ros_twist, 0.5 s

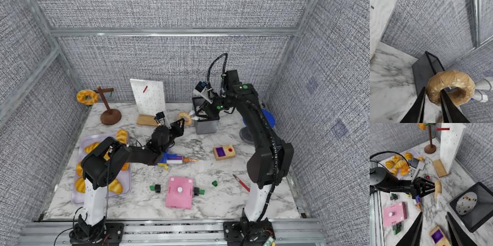R 422 -117 280, 29 68 -68, 89 -45 -8, 43. L 462 -31 159, 88 -47 -9, -27 -64 72, 25. Camera -128 -44 878, 63 -1 -78, -1 -100 0

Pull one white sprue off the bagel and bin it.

right_twist: {linear: {x: 0.026, y: 0.007, z: -0.008}, angular: {x: -0.01, y: 0.01, z: -0.03}}
right_gripper: {position: 0.042}
left_twist: {linear: {x: 0.000, y: 0.000, z: 0.000}, angular: {x: 0.00, y: 0.00, z: 0.00}}
left_gripper: {position: 0.000}
